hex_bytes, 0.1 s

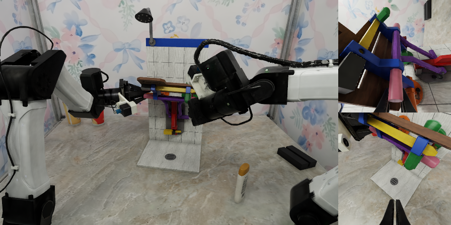R 68 241 550, -40 52 75, 87 -4 49, 3. L -78 234 708, 98 -5 17, 2 99 16, 14. Camera 484, 0 40 92, 100 -1 0

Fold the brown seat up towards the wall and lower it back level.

8597BB8547C284B80CF897FD8087FF7F88017F7E06
